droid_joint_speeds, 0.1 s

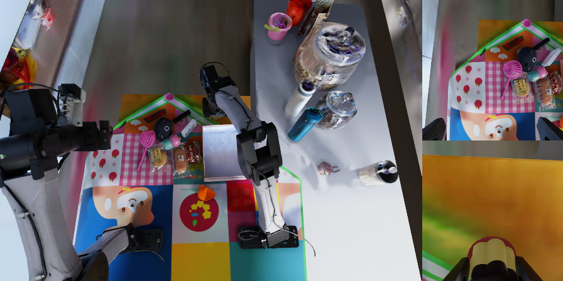R joints 21 134 111 -59 4 20, 459 -67 23, 16 -1 -99, 0 -100 1, 47. L joints 12 76 100 -84 8 10, 276 266 310, 50 -2 -87, -1 -100 2, 92. Camera 43 -26 889, 33 -2 -94, -2 -100 1

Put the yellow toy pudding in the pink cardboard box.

[-0.01, 0.06, 0.08, -0.07, -0.04, -0.01, 0.96, 0.00, 0.00, 0.00, 0.00, 0.00, 0.00, 0.00]
